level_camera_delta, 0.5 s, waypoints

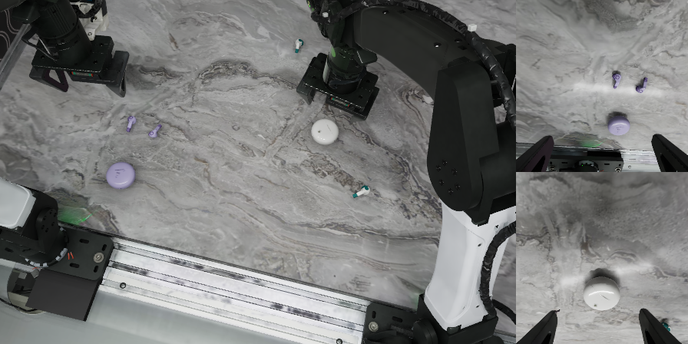R 122 656 414, -1 100 5, 89 3 -44, 73. L -268 593 414, -1 100 -1, 99 1 -12, 89. Camera 723, -1 91 41, 100 1 0

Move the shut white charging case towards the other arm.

R500502488493500498499 L500501499500500500501
